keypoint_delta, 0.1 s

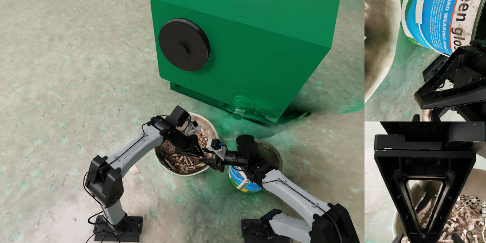R 88 764 326, -90 35 26, 29 2 96, 45. L 75 759 326, 73 64 -25, 62 -77 -17, 13. Camera 974, 0 84 54, 100 0 0

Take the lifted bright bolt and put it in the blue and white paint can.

R500500500513501542487499456 L500500500509489498492511503
